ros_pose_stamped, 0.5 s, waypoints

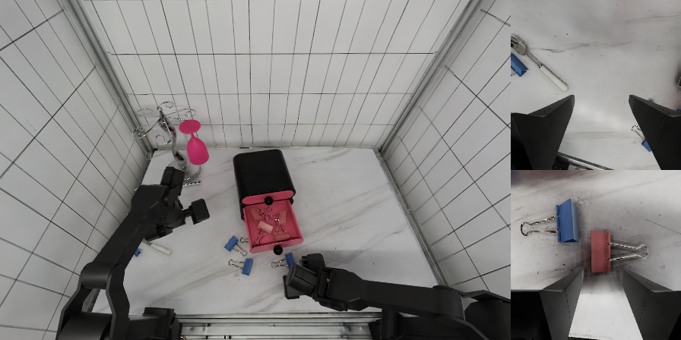R 147 -114 23, 40 4 -91, 9 -100 0, 44. L 279 292 136, 19 4 -98, 39 -92 4, 67. Camera -41 58 802, 64 0 -77, 0 -100 0
right_pose: {position: {x: 0.1466, y: -0.1136, z: 0.0235}, orientation: {x: -0.977, y: -0.045, z: -0.206, w: 0.011}}
right_gripper: {position: 0.0436}
left_pose: {position: {x: 0.2791, y: 0.2920, z: 0.1356}, orientation: {x: -0.974, y: -0.202, z: -0.098, w: 0.002}}
left_gripper: {position: 0.0668}

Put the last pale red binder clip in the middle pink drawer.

right_pose: {position: {x: 0.1511, y: -0.1127, z: 0.0116}, orientation: {x: -0.977, y: -0.047, z: -0.205, w: 0.009}}
right_gripper: {position: 0.0425}
left_pose: {position: {x: 0.2792, y: 0.2920, z: 0.1357}, orientation: {x: -0.974, y: -0.202, z: -0.098, w: 0.002}}
left_gripper: {position: 0.0678}
